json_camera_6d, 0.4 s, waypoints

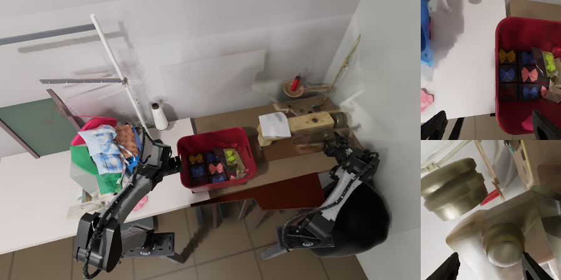R 629 -12 1205, -20 -83 52, -40 55 73, 67. L -177 107 983, 7 -3 100, 97 -25 -7, 92. Camera 1184, -3 -52 -86
{"right": {"position": [0.629, -0.012, 1.205], "rotation": [0.893, 0.065, 0.445, -0.403, 0.552, 0.730], "gripper": 0.067}, "left": {"position": [-0.177, 0.107, 0.983], "rotation": [-0.253, -0.968, -0.013, 0.965, -0.251, -0.075], "gripper": 0.092}}

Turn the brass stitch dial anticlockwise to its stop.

{"right": {"position": [0.624, 0.006, 1.213], "rotation": [0.882, 0.095, 0.461, -0.431, 0.555, 0.711], "gripper": 0.068}, "left": {"position": [-0.177, 0.107, 0.983], "rotation": [-0.253, -0.967, -0.014, 0.965, -0.251, -0.075], "gripper": 0.093}}
